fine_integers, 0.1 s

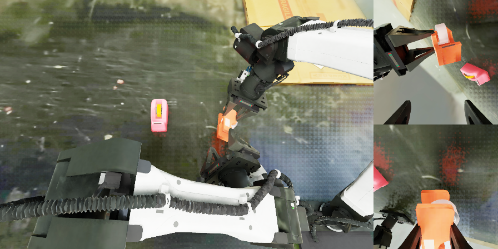R 253 -59 97, -25 37 -89, -25 -92 -31, 34. L 144 -18 157, 93 10 -35, -34 55 -76, 68. Camera -30 61 595, 45 1 -89, 1 -100 0
25299,-5912,9714,-27399,2932,4257,3438,14430,-1830,15718,-9907,17013,-5602,6792

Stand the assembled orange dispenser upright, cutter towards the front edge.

24375,-5110,12511,-25030,9521,6783,0,15606,-1409,16223,-9110,16680,-5484,6918
